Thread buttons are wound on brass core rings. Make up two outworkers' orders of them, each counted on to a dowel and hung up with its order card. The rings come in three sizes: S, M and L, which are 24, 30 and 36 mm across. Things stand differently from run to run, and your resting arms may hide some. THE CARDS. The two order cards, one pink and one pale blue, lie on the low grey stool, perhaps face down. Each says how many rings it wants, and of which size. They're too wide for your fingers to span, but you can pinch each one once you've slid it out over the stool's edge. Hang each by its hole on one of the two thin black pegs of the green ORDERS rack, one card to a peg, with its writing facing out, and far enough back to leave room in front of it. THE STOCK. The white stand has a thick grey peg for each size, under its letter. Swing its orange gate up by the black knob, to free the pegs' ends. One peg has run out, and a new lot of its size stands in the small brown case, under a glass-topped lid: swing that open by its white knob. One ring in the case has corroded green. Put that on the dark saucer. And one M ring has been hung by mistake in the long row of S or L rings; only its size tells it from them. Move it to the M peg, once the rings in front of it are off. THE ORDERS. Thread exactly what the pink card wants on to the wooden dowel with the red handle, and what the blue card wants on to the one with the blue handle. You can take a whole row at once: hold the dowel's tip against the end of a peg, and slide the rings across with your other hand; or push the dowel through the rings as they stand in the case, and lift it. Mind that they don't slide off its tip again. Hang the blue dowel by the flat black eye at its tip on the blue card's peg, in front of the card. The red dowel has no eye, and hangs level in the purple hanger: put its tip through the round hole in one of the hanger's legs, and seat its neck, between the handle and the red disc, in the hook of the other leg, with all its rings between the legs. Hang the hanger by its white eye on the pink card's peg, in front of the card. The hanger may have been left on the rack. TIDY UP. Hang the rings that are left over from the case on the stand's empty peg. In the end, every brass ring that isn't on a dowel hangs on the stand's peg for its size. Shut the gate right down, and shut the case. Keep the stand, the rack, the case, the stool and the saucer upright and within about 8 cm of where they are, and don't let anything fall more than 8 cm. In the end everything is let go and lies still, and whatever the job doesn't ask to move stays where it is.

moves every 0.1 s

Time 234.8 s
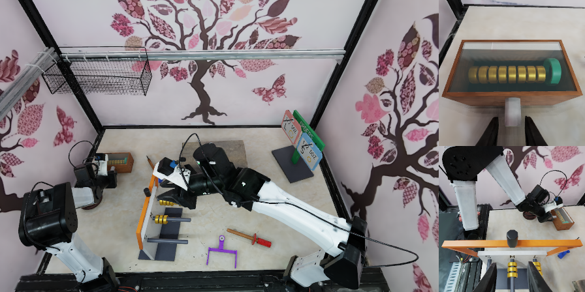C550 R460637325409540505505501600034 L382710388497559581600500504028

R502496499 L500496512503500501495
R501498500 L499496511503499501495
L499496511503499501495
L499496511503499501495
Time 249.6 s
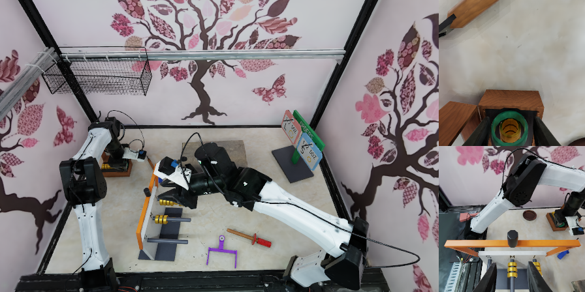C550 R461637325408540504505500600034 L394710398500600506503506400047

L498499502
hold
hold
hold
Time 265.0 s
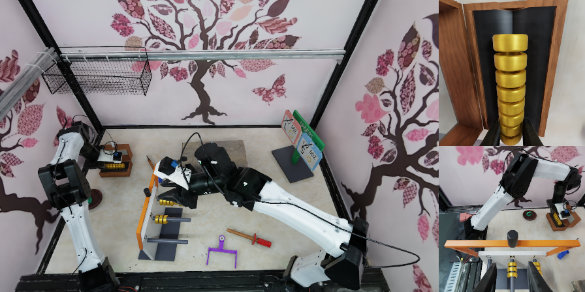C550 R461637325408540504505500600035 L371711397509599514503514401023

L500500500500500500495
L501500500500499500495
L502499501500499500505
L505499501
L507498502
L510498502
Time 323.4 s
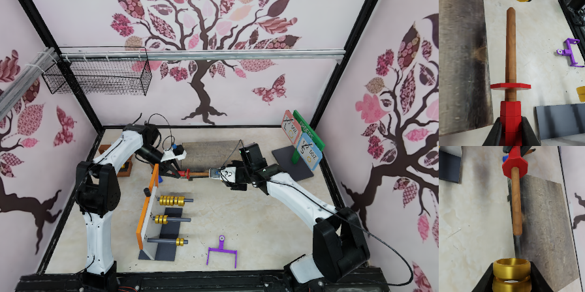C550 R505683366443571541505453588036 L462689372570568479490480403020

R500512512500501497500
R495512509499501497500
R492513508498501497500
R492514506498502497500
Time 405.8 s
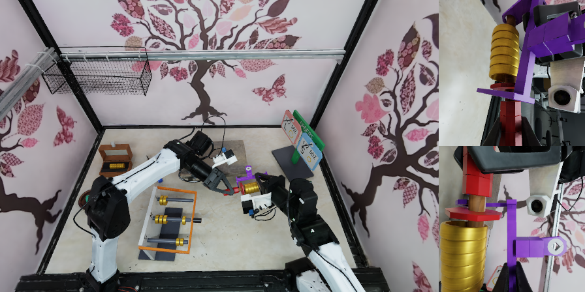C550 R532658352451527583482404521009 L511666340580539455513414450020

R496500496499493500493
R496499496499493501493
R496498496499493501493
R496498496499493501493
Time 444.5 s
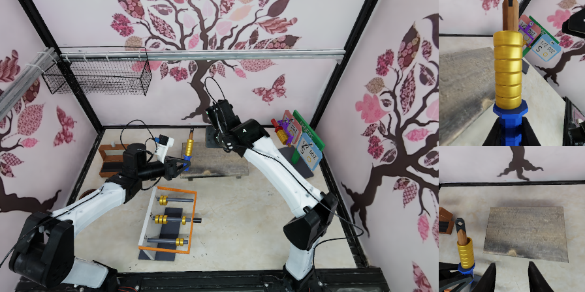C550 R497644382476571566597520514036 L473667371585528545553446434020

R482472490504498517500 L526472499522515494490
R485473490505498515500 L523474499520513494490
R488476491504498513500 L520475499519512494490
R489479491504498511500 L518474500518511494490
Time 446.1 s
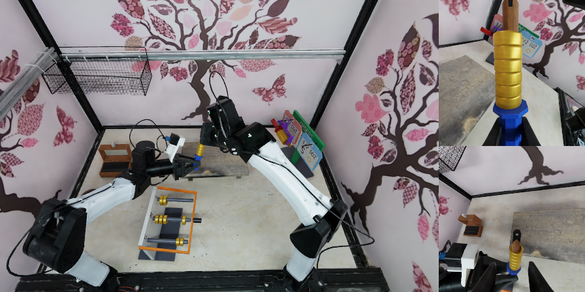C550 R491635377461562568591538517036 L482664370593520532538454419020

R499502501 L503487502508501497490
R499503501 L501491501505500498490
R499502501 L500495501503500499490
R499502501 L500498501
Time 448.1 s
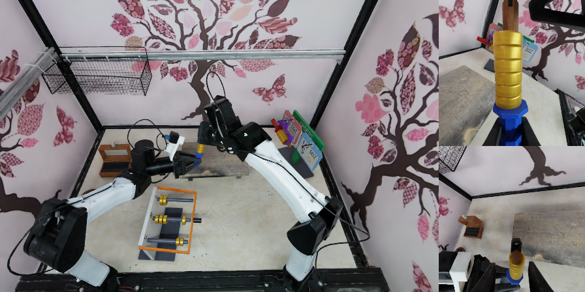C550 R488636380461562568591539517036 L483661370593515532536459416020

R495512512
R496512512
R497513511
R497512512
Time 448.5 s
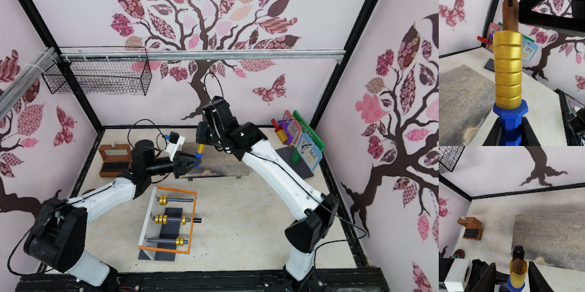C550 R487638382461561568591539517036 L483661370593516532536459416020

R498511510
R498510508
R499509507
R500508506
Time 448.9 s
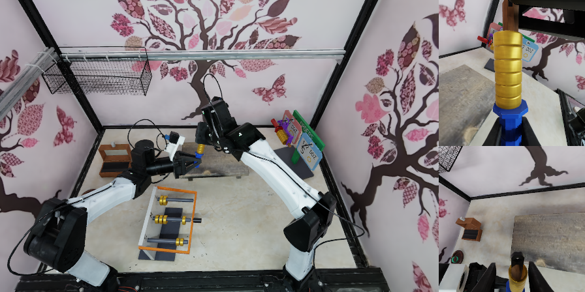C550 R486640383461561569591539517036 L483661370593516532536459416020

R500507505
R500507504
R500507504
R500507504500499499464
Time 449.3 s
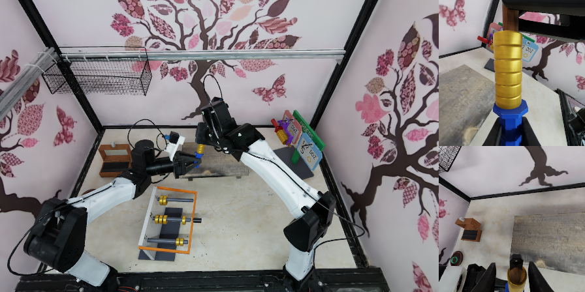C550 R487641384461561569591539517026 L483661370593516532536459416020

R500504503500499499464
R500501502500499500484
R499500501500499500490
R499500501500500500490
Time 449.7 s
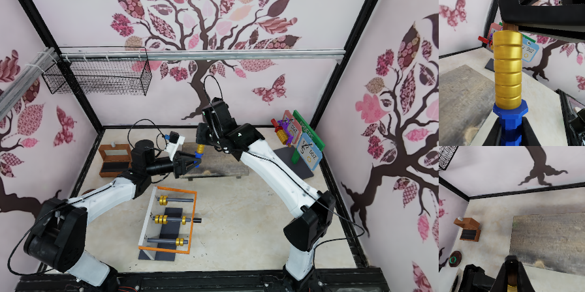C550 R487641384461562568591538517011 L483662371593516533536459417020

R499500500500500500490
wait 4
L500499499500500499521
L500499499500500499521
L500499499500500500518
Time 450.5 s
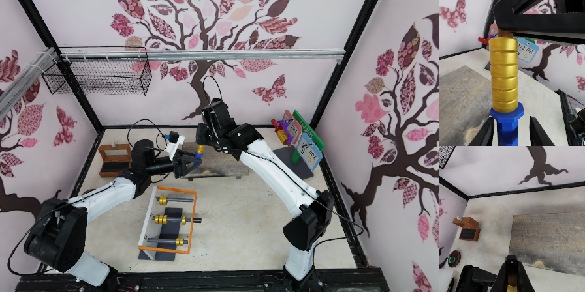C550 R486643385462563568591538517011 L483661371593515533536459416039

R500497499 L500501498
R501493498 L500502498
R501493499 L500502498
R502493499 L492502494498502500500
R502493499 L484502488498504501500
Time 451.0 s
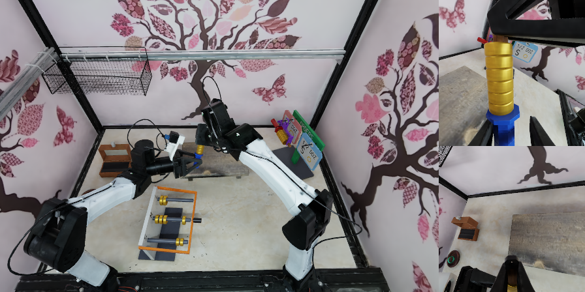C550 R486643385462563568591538517011 L483661370594515532535459416039

R501493499 L471506488496501503500
R501493499 L459511489494498506500
R501494499 L465516491493497506500
R501494499 L466525496491495509491
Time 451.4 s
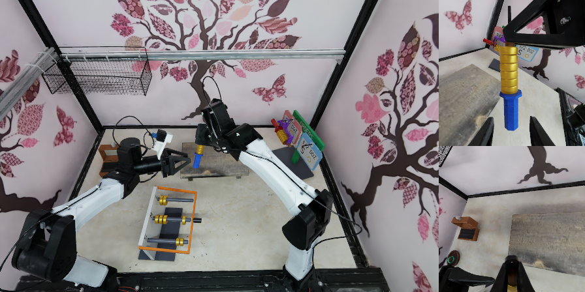C550 R486643385462563568591538517011 L473658370592517534538459417037

R501494499 L465532500489493511491
R501494499 L461534503488491513494
R510495501502505499490 L457528508489489513500
R518497503503510498490 L457521512491488514500
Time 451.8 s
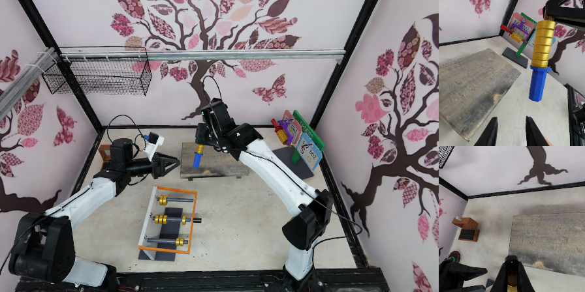C550 R487642385463562569591538516011 L462666372587530540550455425031

R525500504503514496490 L457515515493488514500
R531505503503517494490 L456516516493487514500
R534513501502518493490 L456521516491487515500
R536519501501519492490 L456525516490487515500
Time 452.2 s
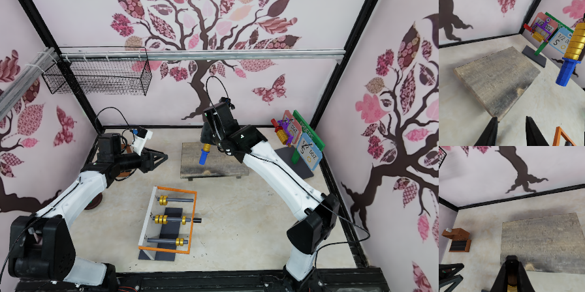C550 R494641385475561575594534505011 L449665378577539550563460434031

R537519501501519492490 L455528517489487515500
R537516502502520492490 L454529516488486515500
R537515501502520492490 L453529516488486514500
R538515501502520492490 L453527515488486514500
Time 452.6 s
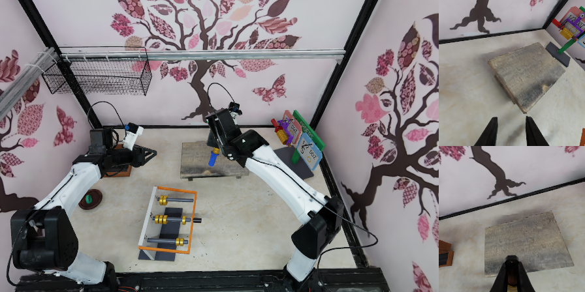C550 R503644385491561579595528490012 L436669385564551557576464446031

R539516500502520492490 L453526515488486514500
R540517499501520491490 L453526514488487514500
R541517499501521491490 L453526514488487514500
R542517499501521490490 L452527513488486514500
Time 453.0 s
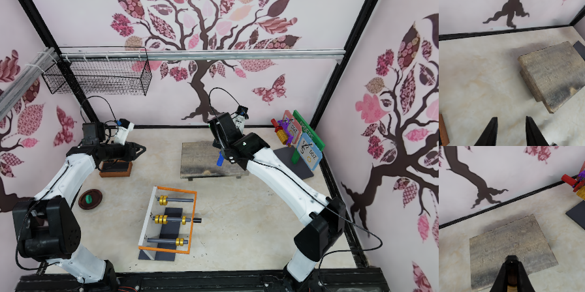C550 R511646386506559581594524475012 L423672392550561561586470459031

R543519497501521490490 L452527512487486514500
R544520496500520489490 L452526513487486514500
R544520496500520489490 L452525514488486513500
R544519496500520488490 L452524513488486513500
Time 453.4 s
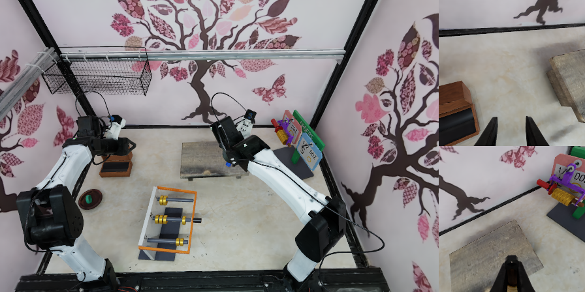C550 R521650386522557579590520461012 L410675399534570563594478474031

R536516495499517490490 L462523507489489511500
R536517494499517489490 L461522507489489511500
R537518494499518489490 L459523508488489511500
R541522494498519487490 L453524512488487512500
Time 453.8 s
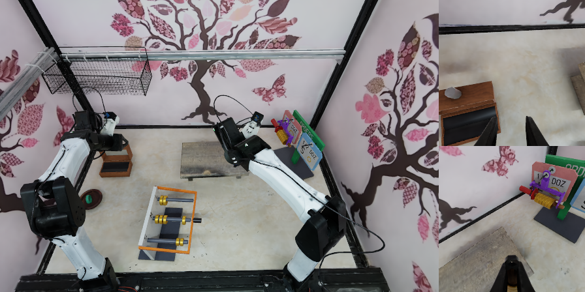C550 R528651386534554577584518450012 L399677405521576562598486485031

R536522495497516488490 L462523506489489510500
R536524495496516487490 L462524503488489510500
R537525495496517486490 L461524504488488510500
R540528495496519485490 L454523510488487511500
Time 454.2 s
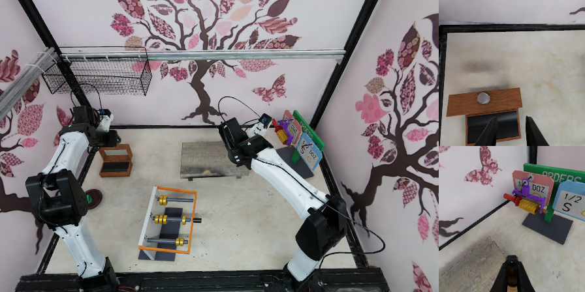C550 R536651386546551573577518439012 L389680410508580560600494495031

R533528495495516485490 L462523504489489509500
R535528492495518485490 L474522497489492506500
R539525490496520484490 L485518492491495503500
R548527490496524482490 L490514492493496502500
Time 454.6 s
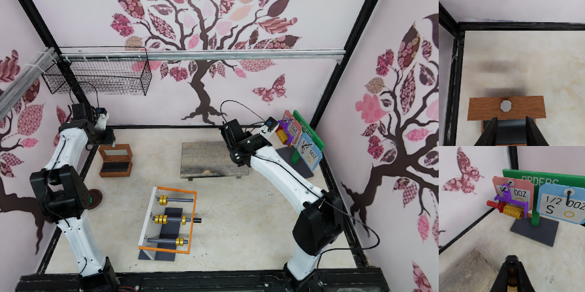C550 R544655385559548565568515428012 L383682413499582557600500501031

R555529491496527480490 L492514493494497501500
R544525491495521482490 L493515492493497501500
R543521490495521482490 L493515492493498501500
R543515489496521482490 L493515492494498501500
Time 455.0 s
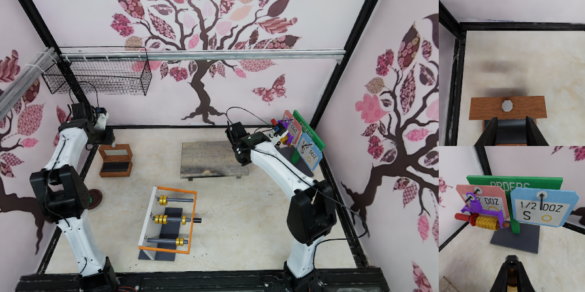C550 R556661385574544551552510415012 L382681413499582557600500502031

R536511490496517483490 L493515492494498500500
R537511491495516483490 L494514493494498500500
R533510492494513483490 L496512494495498500500
R532509494494512483490 L499507496497499500500
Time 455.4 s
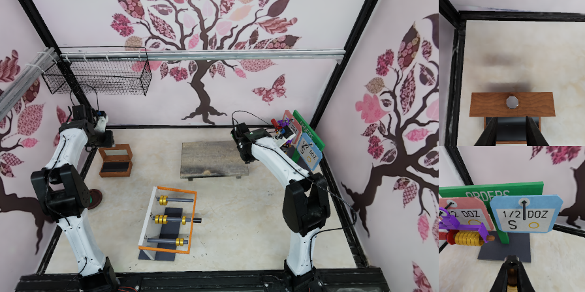C550 R565664385583539539538511408012 L381685411498585552600501504031

R527508495493510484490
R523507495492507485490 L501497500
R519504497492504487490 L501497500
R518503498492502487490 L501497500
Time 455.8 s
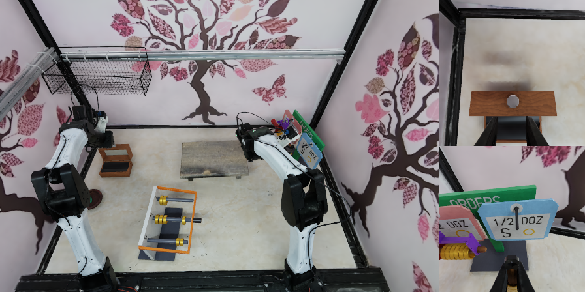C550 R570665385587537533531511406011 L380686411497585552600501504031

R518504499492501487490 L501497500
R517505499491501487490 L501497500
R517506497490501487490 L501497500
R514505495490501488490 L501498500
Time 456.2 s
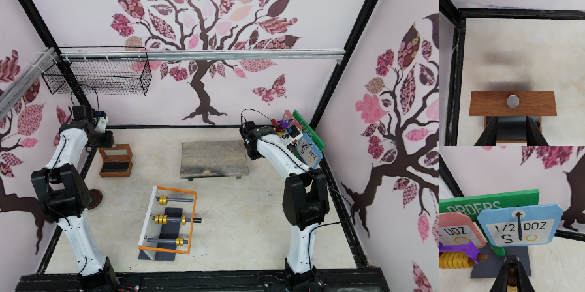C550 R573666387587536532530512405012 L380686411497585552600501504031

R513506492489501488490 L501498500
R513506490489501488490 L501498500
R512506489489501488490 L501498500
R511505489489501488490 L500498500
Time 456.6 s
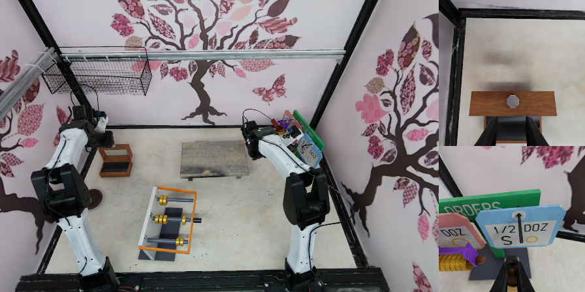C550 R574666388588536532530511405012 L380686411497585552600501504031

R510503490490501488490 L500498500
R509503490490501488490 L500498500
R509503490490501488490 L501498500
R509502490490501488490 L501498500
R508503491491500489490 L501498500
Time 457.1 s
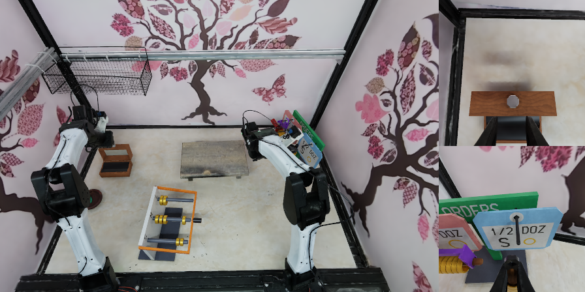C550 R575666387589533531530507405012 L380686411497585552600501504031

R507503493492500492490
R504502496495500494490 L500498500
R502499499498500497490 L500498501
L500498501
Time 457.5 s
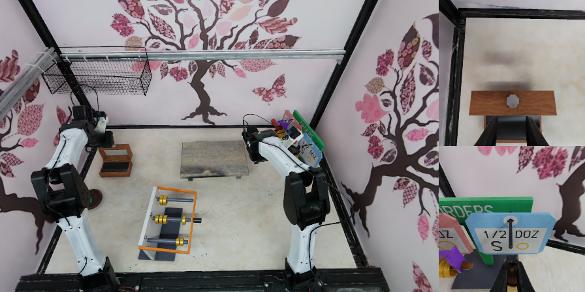C550 R576666385591529529530500405012 L381686411497585552600501504031

hold
R499502501
R499503501
R499503501
R499503501
R499502501
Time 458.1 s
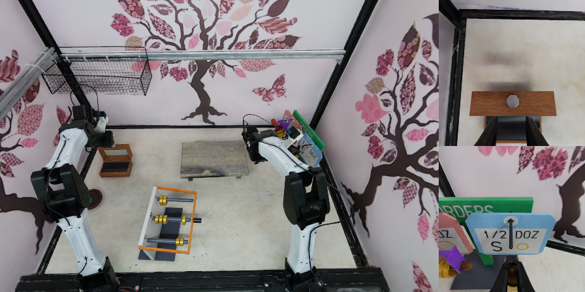C550 R576667385591529529530500405012 L380686411497585552600501504031

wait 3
R500501502
R501501504
R503501505
R506501505
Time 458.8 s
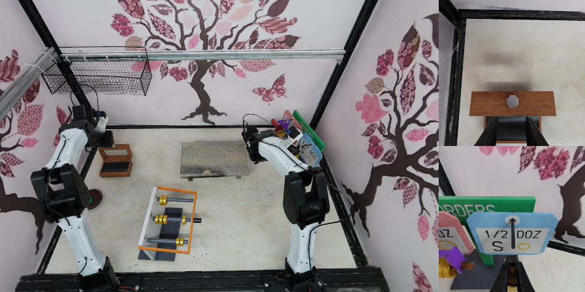C550 R577667386591529529531499405012 L381685411498585552600501504031

R507501503
R507502500
R504500499
R502497499
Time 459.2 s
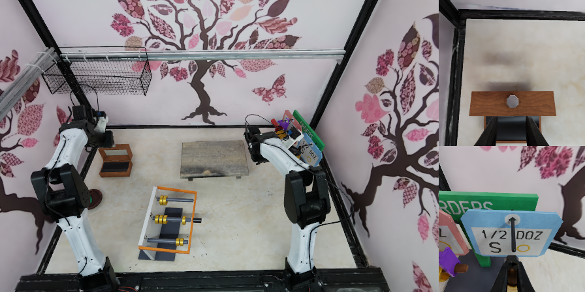C550 R578669386592529528530496405012 L381685411498585552600501504031

R501493500503500502490
R501493499503500502490
R501493499503500502490
R501493499503500502490
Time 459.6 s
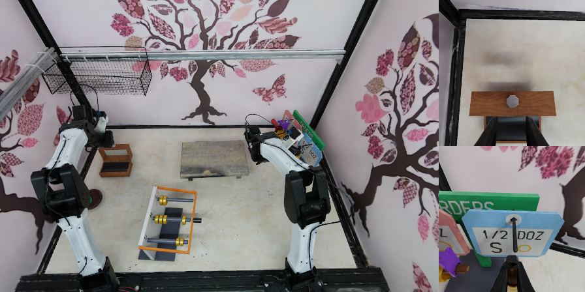C550 R578669387592529528531497405012 L381685411498585552600501504031

R501493498503500502490
R500494498502500502490
R500497498
hold
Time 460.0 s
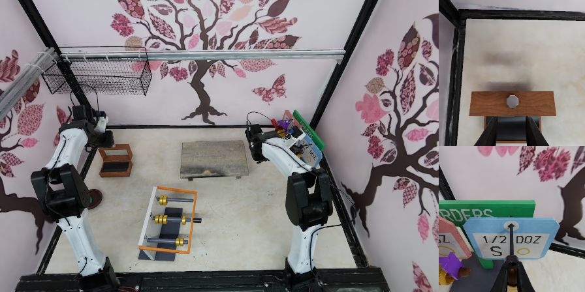C550 R579667386591529529530500405012 L381685411498585552600501504031

R499503500
R499503500
R500503500
R499503500
